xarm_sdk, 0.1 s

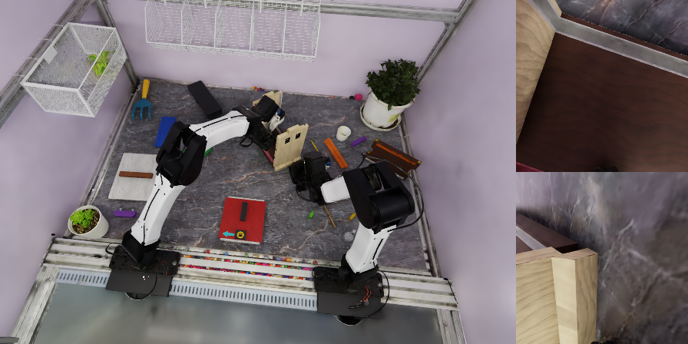R 373 -123 11, 66 40 -63, -51 -38 -77, 0. L 463 -23 36, 34 -26 -90, -61 -79 -1, 0. Camera -160 -30 888, 50 3 -87, 10 -100 2
right.set_servo_cartesian([373.3, -122.8, 11.4, -129.3, -2.8, -56.5])
right.set_gripper_position(0)
left.set_servo_cartesian([463.4, -22.5, 35.6, -179.6, -25.4, -37.5])
left.set_gripper_position(0)

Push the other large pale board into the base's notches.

right.set_servo_cartesian([374.1, -121.9, 14.1, -128.7, -2.8, -56.4])
left.set_servo_cartesian([463.5, -22.6, 35.7, -179.7, -25.5, -37.4])
